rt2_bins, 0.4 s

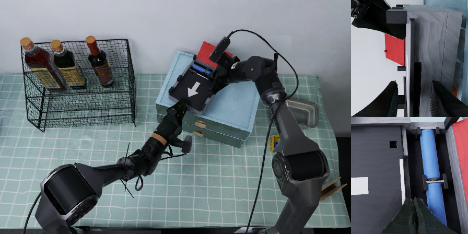R 486 -125 213, 41 43 -81, 81 -58 10, 0. L 387 -33 200, 86 -51 -4, -4 2 -100, 25. Camera -1 1 937, 43 -1 -90, 0 -100 1

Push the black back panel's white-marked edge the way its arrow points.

0 111 139 128 128 128 128 255 128 128 128 128 128 128 194
